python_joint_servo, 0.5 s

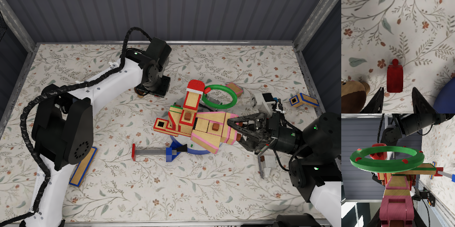R joints 0 55 22 32 -74 89, 229 -145 246, 29 96 0, -1 0 -100, 31. L joints -31 134 112 -46 -3 -11, 472 32 49, 36 -15 -92, -34 -94 2, 40. Camera 3 4 709, 49 -2 -87, -1 -100 2
right.servo_j([-0.001, 0.964, 0.379, 0.563, -1.283, 1.561])
right.gripper.move(0.031)
left.servo_j([-0.537, 2.340, 1.954, -0.797, -0.053, -0.184])
left.gripper.move(0.040)

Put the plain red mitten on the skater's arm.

right.gripper.move(0.000)
left.servo_j([-0.534, 2.385, 1.950, -0.755, -0.073, -0.173])
left.gripper.move(0.039)
